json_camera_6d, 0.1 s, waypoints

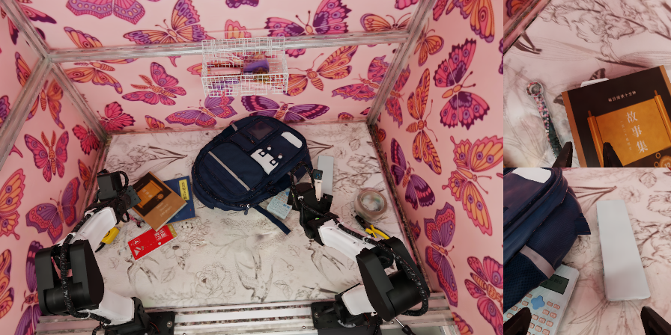R 198 87 1001, 18 -34 92, 97 21 -12, 93. L -435 106 1019, -24 -4 97, 83 -53 19, 25. Camera 983, -3 -54 -84
{"right": {"position": [0.198, 0.087, 1.001], "rotation": [0.159, -0.918, -0.365, 0.970, 0.214, -0.116], "gripper": 0.093}, "left": {"position": [-0.435, 0.106, 1.019], "rotation": [-0.502, -0.850, -0.159, 0.830, -0.525, 0.189], "gripper": 0.025}}

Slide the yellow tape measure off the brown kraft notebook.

{"right": {"position": [0.158, 0.107, 0.991], "rotation": [0.288, -0.925, -0.248, 0.912, 0.344, -0.225], "gripper": 0.093}, "left": {"position": [-0.455, 0.115, 1.019], "rotation": [-0.702, -0.708, 0.074, 0.698, -0.665, 0.263], "gripper": 0.025}}
